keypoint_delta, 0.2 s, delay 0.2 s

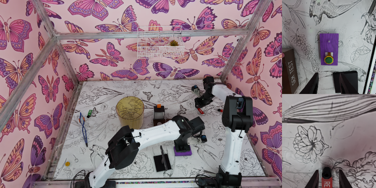R 378 865 605, -9 98 20, 90 0 43, 32. L 194 785 296, 19 98 6, 3 5 -100, 36. Camera 887, -1 77 64, 100 2 0

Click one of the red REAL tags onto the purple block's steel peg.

R500505497495501494503502497 L500500500500500496500499505
